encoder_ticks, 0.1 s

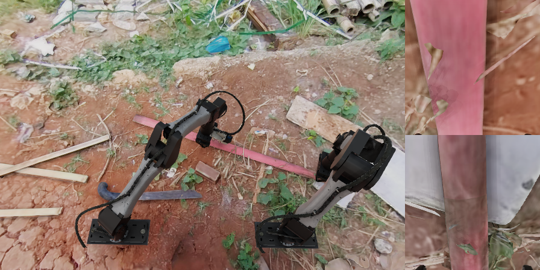R joints -38 117 62 -37 0 73, 256 -493 70, -2 2 -100, -93 36 2, 69. L joints -37 161 139 -69 -1 73, 418 -12 54, 1 2 -100, -94 34 0, 73. Camera -116 -10 1044, 49 2 -87, 2 -100 -1
1616,3384,2757,1631,2043,2882,69,1630,3879,3631,1267,2035,2880,73

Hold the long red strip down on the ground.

1610,3403,2732,1695,2043,2859,68,1629,3889,3620,1312,2036,2880,72
